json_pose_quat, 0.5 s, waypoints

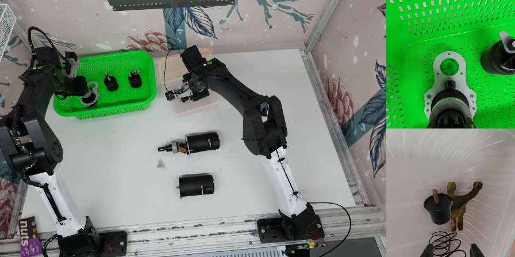R 520 -36 54, 37 19 -91, 85 33 42, 34. L 544 377 89, 46 -6 -88, -11 -99 2, 28. Camera -43 -7 847, 45 -3 -89, -8 -100 -1
{"right": {"position": [0.520, -0.036, 0.054], "rotation": [0.102, 0.549, 0.808, 0.188], "gripper": 0.034}, "left": {"position": [0.544, 0.377, 0.089], "rotation": [0.021, 0.969, -0.050, 0.239], "gripper": 0.028}}

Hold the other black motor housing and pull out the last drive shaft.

{"right": {"position": [0.505, -0.040, 0.092], "rotation": [0.098, 0.568, 0.795, 0.190], "gripper": 0.048}, "left": {"position": [0.538, 0.376, 0.115], "rotation": [0.016, 0.968, -0.051, 0.244], "gripper": 0.050}}
